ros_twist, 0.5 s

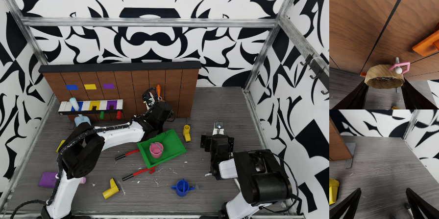R 365 -317 66, 87 -21 -46, -17 -98 12, 95. L 477 -50 138, 90 -8 -43, 16 -85 50, 67. Camera -127 -58 870, 63 -2 -78, 0 -100 2

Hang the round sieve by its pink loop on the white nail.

right_twist: {linear: {x: 0.000, y: 0.000, z: 0.000}, angular: {x: 0.00, y: 0.00, z: 0.00}}
right_gripper: {position: 0.095}
left_twist: {linear: {x: 0.003, y: 0.002, z: -0.008}, angular: {x: 0.00, y: 0.00, z: 0.00}}
left_gripper: {position: 0.061}
